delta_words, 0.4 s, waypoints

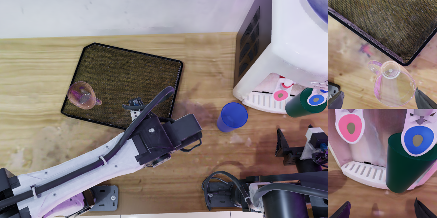R 377 728 147, -4 28 96, 99 -8 6, 83. L -44 685 107, -13 97 21, 93 5 35, 91. Camera 808, 0 96 28, 100 0 0

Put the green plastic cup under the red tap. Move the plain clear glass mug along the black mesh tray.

R right 31 up 11 away 1 tipaway 7 cw 5 tipleft 6 close 1 L right 32 up 4 near 25 tipaway 2 ccw 1 tipright 2 open 1
